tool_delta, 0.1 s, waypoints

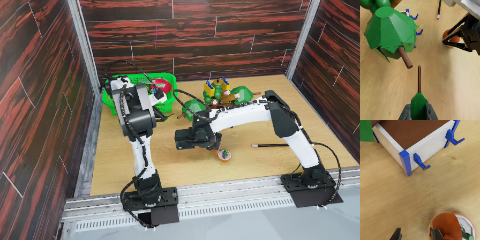R 123 741 676, 22 71 67, 95 0 -31, 33. L -73 661 717, 80 58 18, 22 0 -98, 20. Camera 835, 0 68 73, 100 0 0

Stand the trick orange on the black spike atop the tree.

R493523496502500500500 L500499500500500500489
